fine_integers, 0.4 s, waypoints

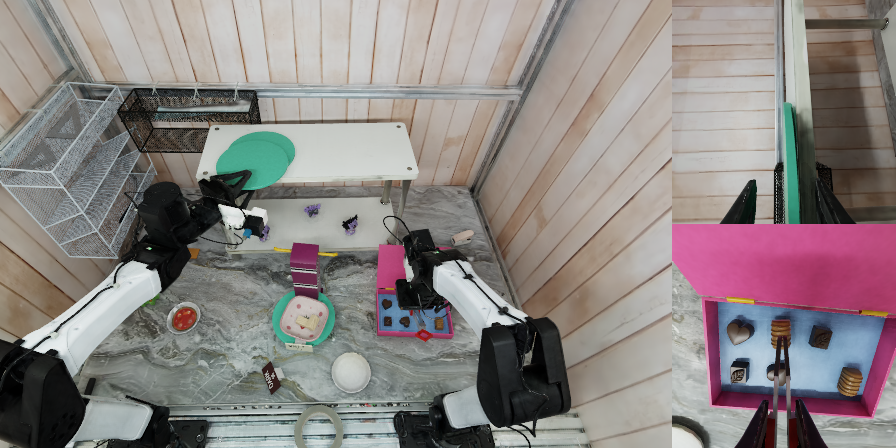R 270 -265 87, 16 0 -99, 2 -100 0, 20. L 421 113 359, 78 -63 -3, -3 1 -100, 40. Camera -118 -57 882, 63 -2 -78, -2 -100 1
27035,-26514,8679,31296,376,2568,1953,42070,11285,35922,-8275,17166,-16697,4036

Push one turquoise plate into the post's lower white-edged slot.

27059,-26511,8675,31295,373,2568,1310,42659,11006,35691,-8305,17068,-16661,0
